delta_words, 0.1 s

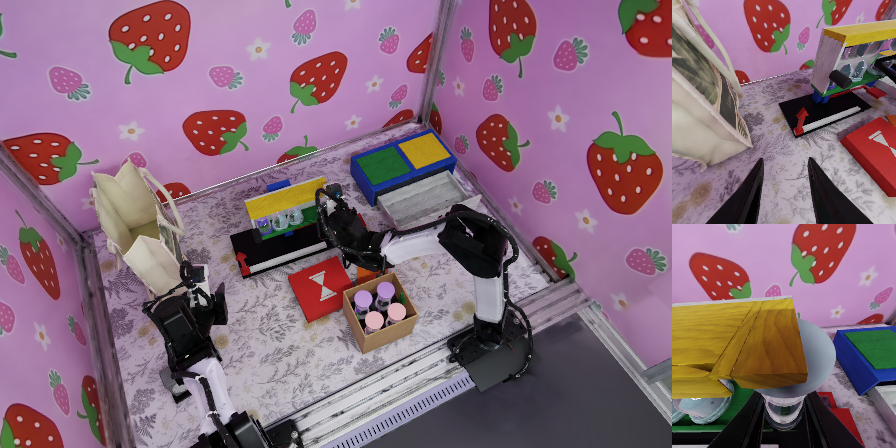R -32 938 688, -37 24 89, 93 5 38, 35. L -293 934 447, 0 42 91, 100 0 0, 45. Camera 1096, 0 83 56, 100 1 0

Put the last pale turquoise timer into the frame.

R left 13 down 2 near 2 cw 1 tipright 1 close 5 L right 0 tipaway 0 open 1
